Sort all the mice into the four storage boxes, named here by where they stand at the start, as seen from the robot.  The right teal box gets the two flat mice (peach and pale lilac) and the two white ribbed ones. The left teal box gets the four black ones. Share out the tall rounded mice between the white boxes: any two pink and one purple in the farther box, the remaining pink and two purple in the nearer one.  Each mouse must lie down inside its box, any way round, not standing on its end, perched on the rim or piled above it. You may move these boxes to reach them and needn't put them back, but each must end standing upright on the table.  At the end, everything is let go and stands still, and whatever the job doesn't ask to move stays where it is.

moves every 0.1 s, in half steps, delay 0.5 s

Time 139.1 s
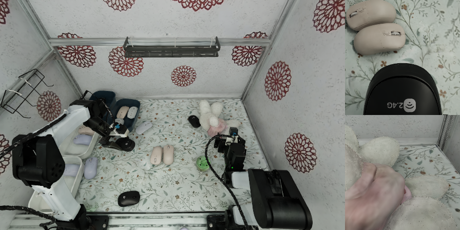C550 R569670359519524595598495482091 L438665348565575485481497402059

L398478666509412493490
L393478668511410493490
L385476674513408498490
L379476672513404500490
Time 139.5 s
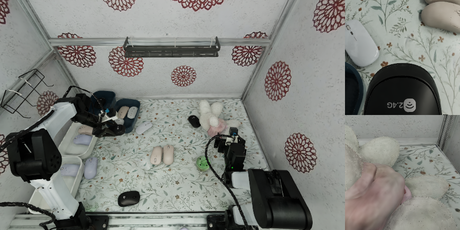C550 R569670359519524595598495482091 L423665369566574513524496403059

L376476673515406501490
L375476671516406501490
L387488654516416503490
L398496636516426503490
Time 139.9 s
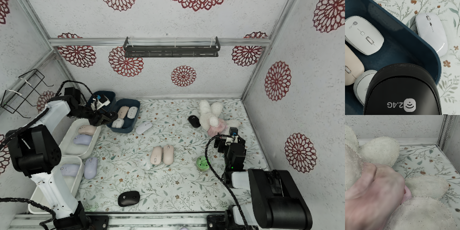C550 R569670359519524595598495482091 L409666389558572539561493421059

L423504605515444505490
L446506583515460505490
L461492556514474507490
L468474544518484508490
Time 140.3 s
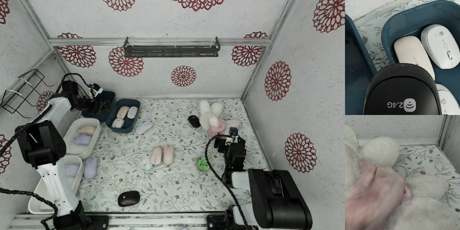C550 R569670359519524595598495482091 L394668412537572559588494452059

L475460536520488509490
L477456535520492509490
L479458531518492508490
L481458530518492508490
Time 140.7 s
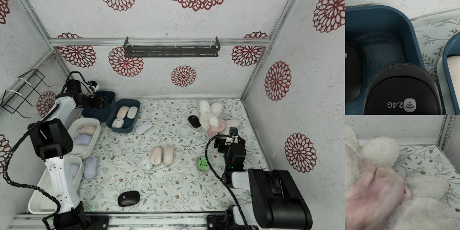C550 R569670359519524595598495482091 L387675422525573564596492472059

L481458530518494508490
L481460530518494508490
L481458530518494508490
L481458530518494508490
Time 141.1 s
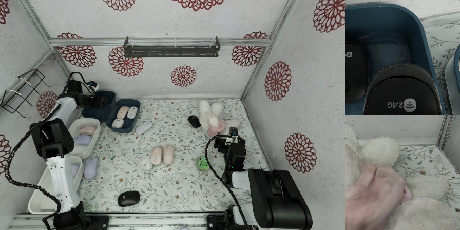C550 R569670359519524595598495482091 L386675422523573565596493473059

L481460530518494508490
L481460530518494508490
L481458530518494508490
L481458530518494508490
L481460530518494508490
L481458530518494508490
L481458530518494508490
L481458530518494508490
L481458530518494508490
L481458530518494508490
L483462526516494508490
L486472521513496506490
L492484512508498503490
L494490506
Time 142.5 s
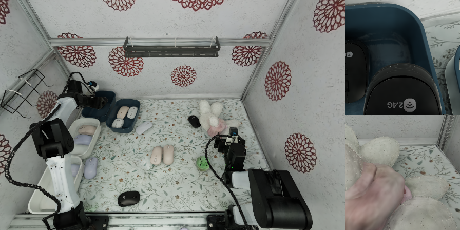C550 R569670359519524595598495482091 L386675423523572565596493474059

L496492505
L497494503
L497494503
L497522503496498499490
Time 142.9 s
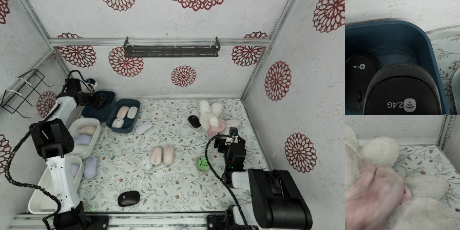C550 R569670359519524595598495482091 L384671426520569570597497475059

L499552502491496497490
L502580507487494495490
L503600510485494495490
L505580510489496496490
L506562519494498498490
L507538528
L508528532
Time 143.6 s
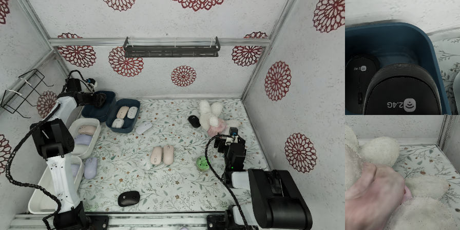C550 R569670359519524595598495482091 L384675426520570569597496476059

L508532526
L509536518
L506534515
L504528512
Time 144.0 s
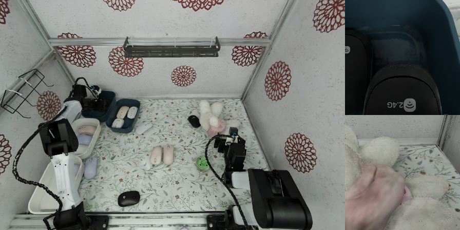C550 R569670359519524595598495482091 L384687428520573565597492478059

L505524510
L506526508
L508528507494500498490
L507530505492500497490
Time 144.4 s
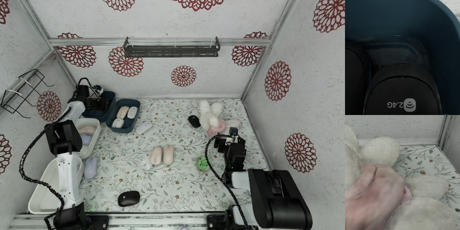C550 R569670359519524595598495482091 L385691432520572566597493478059

L508530496492500499490
L508528490492500499490
L506522487492500499490
L506522489492500499490
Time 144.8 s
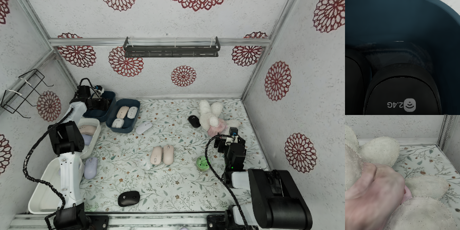C550 R569670359519524595598495482091 L385692435520571568597494478059

L505520491494500500490
L505518491494500500490
L505518491494500500490
L505518491494500498490
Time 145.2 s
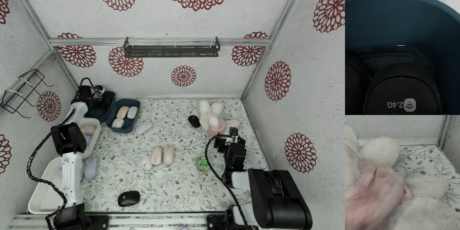C550 R569670359519524595598495482091 L385694436520571567597493478059

L505518491494500498490
L505518491494500500490
L505518491494500500490
L505518491494500500490
L505518491494500500490
L505518491494500500490
L505518491494500498490
L505518491494500498490
L505516491494500498490
L503516491
L503514492
L503512492
L502508494
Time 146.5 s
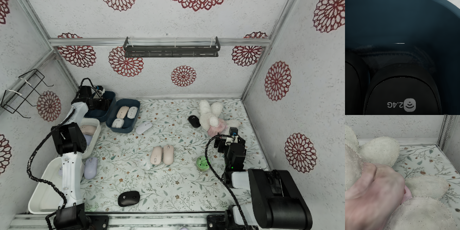C550 R569670359519524595598495482091 L386694436519572567598493479059

L502508494
L501506496
L501506496
L501506496
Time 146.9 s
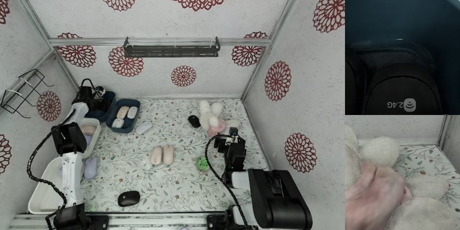C550 R569670359519524595598495482091 L386695435520572566598493479059

L501506496498502499514
L501506496498502499509
L501506496498502499506
L501506496
L501506496
L501506496
L501506496
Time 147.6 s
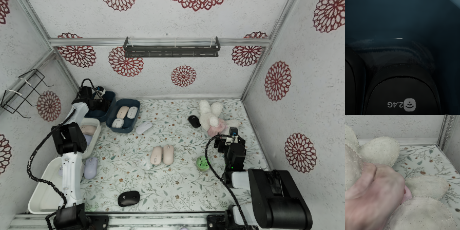C550 R569670359519524595598495482091 L386695435520573566598493479069

L497480478
L493456459
L488408432
L483348422
L480308423512502502500
L481290426516506503500
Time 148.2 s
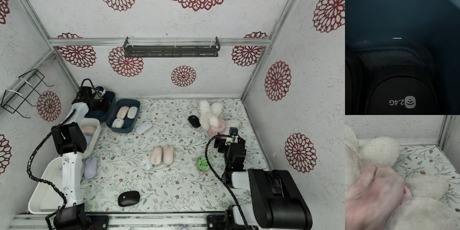C550 R569670359519524595598495482091 L386696434520573565597492479068

L508336397507520505517
L536398360496534505517
L559460330485544507510
L569488325485550507500
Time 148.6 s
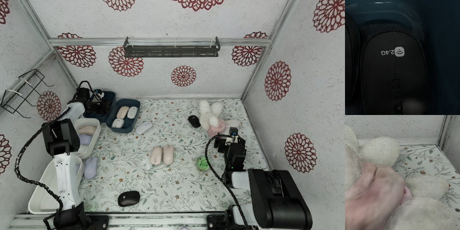C550 R569670359519524595598495482091 L385686422521577561597490480068

L572490328489554509500
L573484333492556510500
L575478333494558511500
L577478332496558511500
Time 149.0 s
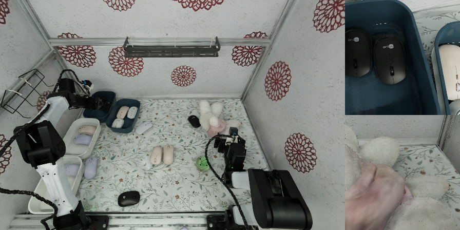C550 R569670359519524595598495482091 L388665404525576560595492470084

L581484327494560511500
L581490323492558510500
L579494322492558510500
L577498319492556512500
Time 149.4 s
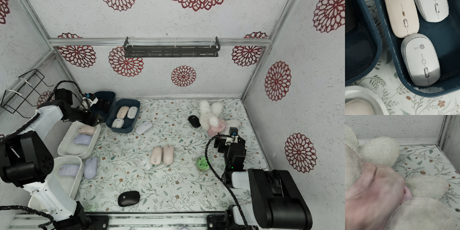C550 R569670359519524595598495482091 L397666378534582546586493449084

L576498319492556512500
L572500317491554514500
L565504317490552516500
L562508316488552517500
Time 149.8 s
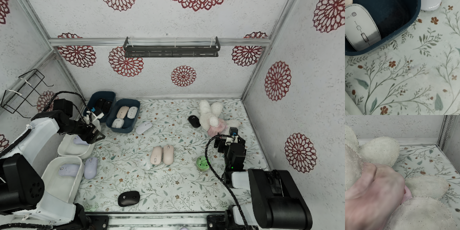C550 R569670359519524595598495482091 L409664353539586533569496428084

L557516317488548517500
L554524320487546519500
L543544346488534517500
L535558375488522517500
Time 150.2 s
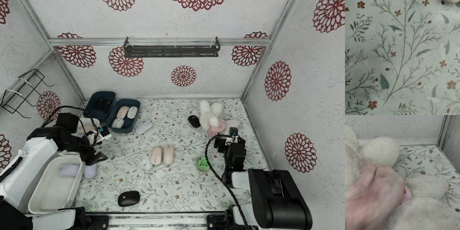C550 R569670359519524595598495482091 L423662327542588521546499411084

L515568425489504513500
L507566467495492509500
L501542498499486504500
L500520506502488501500
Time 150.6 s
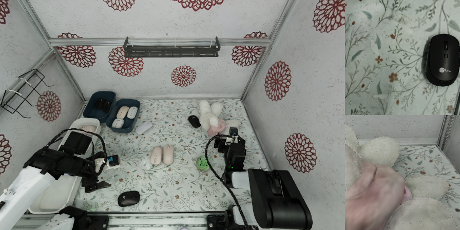C550 R569670359519524595598495482091 L436664300540591507514502401084

L500504506504492499500
L497504501
L496506499
L494508498
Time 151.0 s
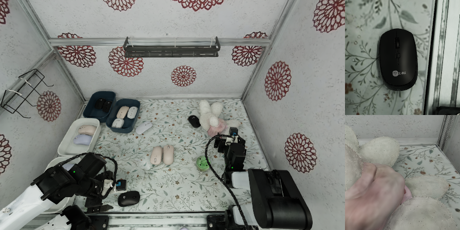C550 R569670359519524595598495482091 L438673290535594501509497400084

L492508497
L493506495
L493506495
L493508495
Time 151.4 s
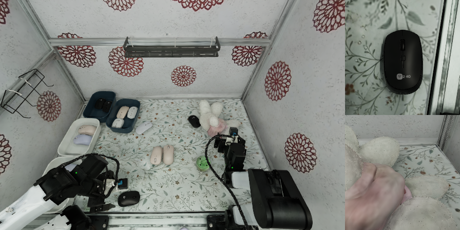C550 R569670359519524595598495482091 L439673291536593503512499401084

L493508495
L493506495
L493506495
L493508495
L493506495
L493506495
L491506495
L493506495
L493506495
L493508495
L493506495
L493506495
L491506495
L491506495
L493506495
L508528496
L524548498497496503500
L534568499
L538572507500492500500
L529548514505490498500
L526540517506490494500
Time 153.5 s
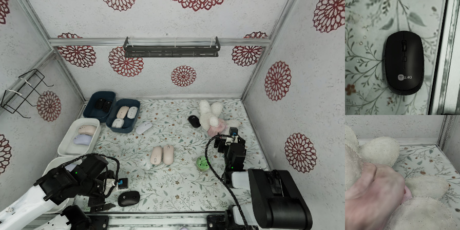C550 R569670359519524595598495482091 L440673291536593504512500401084

L521534518508492494500
L515544512505494498500
L510538508503494499500
L510530508503496497500
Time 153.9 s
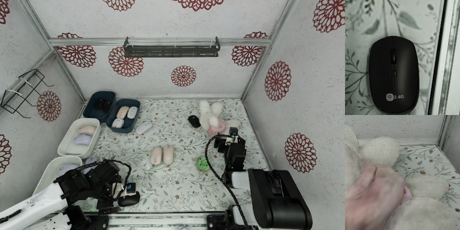C550 R569670359519524595598495482091 L444685289532595499511495401084

L508524507505496498500
L505524504
L501524503
L499522504
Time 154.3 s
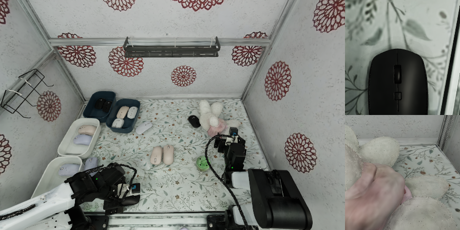C550 R569670359519524595598495482091 L447691291533594501513496401084

L499522502
L497520501
L496514499
L496510501
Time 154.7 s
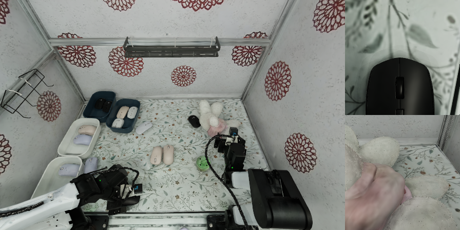C550 R569670359519524595598495482091 L449694292534594502513497401084

L494506498
L492508497
L491508497
L491508497
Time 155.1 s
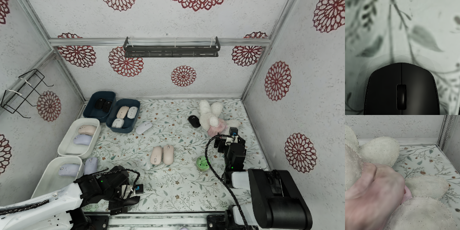C550 R569670359519524595598495482091 L449697292534594502513498401084

L491508497
L491508497
L491508497
L491508497
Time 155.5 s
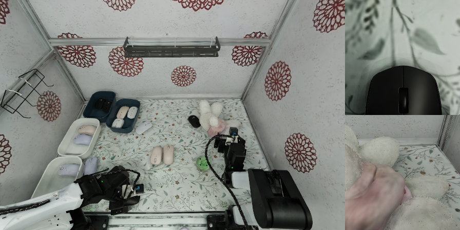C550 R569670359519524595598495482091 L450697292535594503513498401084

L492506497
L494502498
hold
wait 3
L501498498500500500461
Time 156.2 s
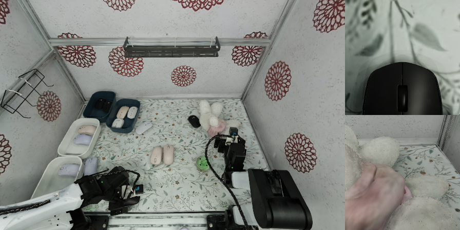C550 R569670359519524595598495482091 L449698292534594503514498401084

L499500497500500500461
L499500497498500499479
L498500499498500499488
L498500499498500499488
L501500498498502499488
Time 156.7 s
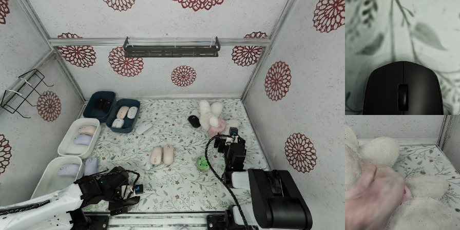C550 R569670359519524595598495482091 L449697292534594504514499401067

L497470497
L493440495
L489390496
L487350500
L466344512499498502490
L443356518496492505490
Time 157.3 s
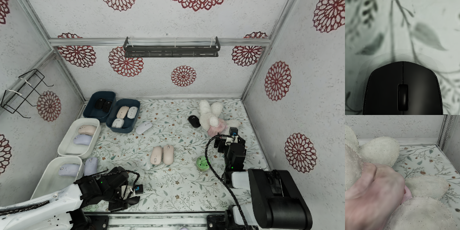C550 R569670359519524595598495482091 L448697292534594503515498401059

L415406551495482509490
L404444581495474507490
L405478604499472504490
L416488619504474499490
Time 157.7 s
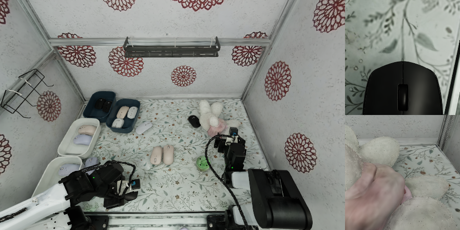C550 R569670359519524595598495482091 L448676295538592509517503402059

L428488634511476498490
L434480648521474495490
L433472663527472497490
L429474668528468497490
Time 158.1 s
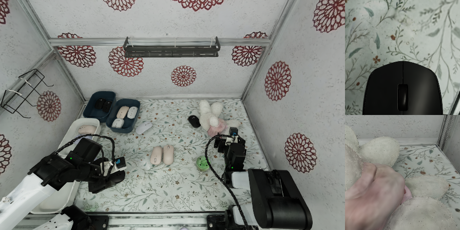C550 R569670359519524595598495482091 L432664309531593517540504408059

L424474670527464501490
L419476673527460503490
L413476673526456505490
L408476673525454507490
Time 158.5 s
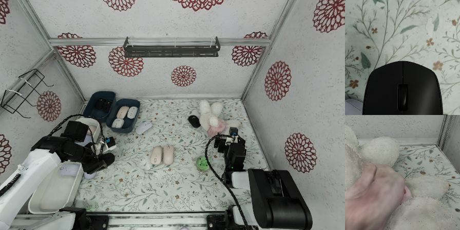C550 R569670359519524595598495482091 L418666328525594523558504419059

L404476672523452506490
L404476672523450508490
L401478669521448507490
L401480665520448509490
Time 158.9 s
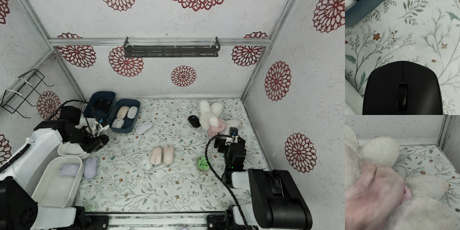C550 R569670359519524595598495482091 L406666352518592534573511432059

L399484658518448510490
L398488653516448510490
L409502629512452508490
L418518607508456507490
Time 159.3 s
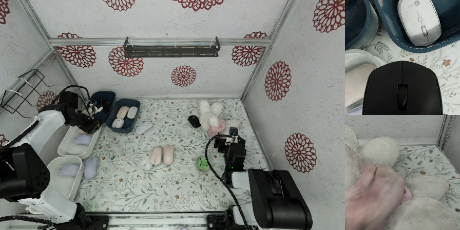C550 R569670359519524595598495482091 L392665378506590544586518452059

L440538562502468505490
L458548536499476504490
L473538512497486503490
L479516512501490503490
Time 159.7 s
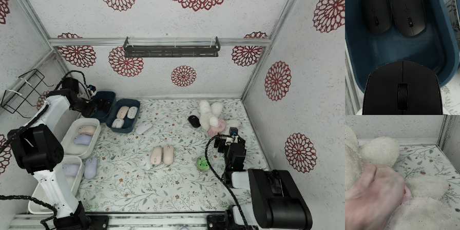C550 R569670359519524595598495482091 L378663404490585552593526476059

L483500513506494502490
L485494514506496502490
L485494514506496502490
L485494514506496502490
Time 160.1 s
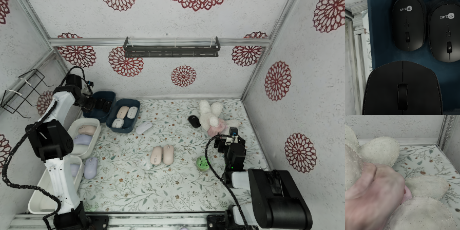C550 R569670359519524595598495482091 L373670411482585549595527487059

L485494514506496502490
L485494514506496502490
L485494514506498502490
L488496511
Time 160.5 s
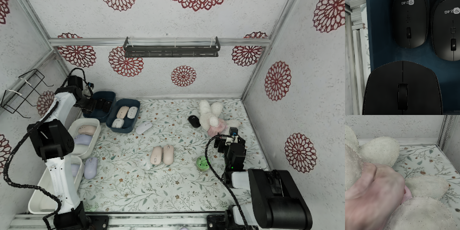C550 R569670359519524595598495482091 L372671411482586548596527488059

L490500509
L490500509
L492500510
L492500510
L492500510
L492500510
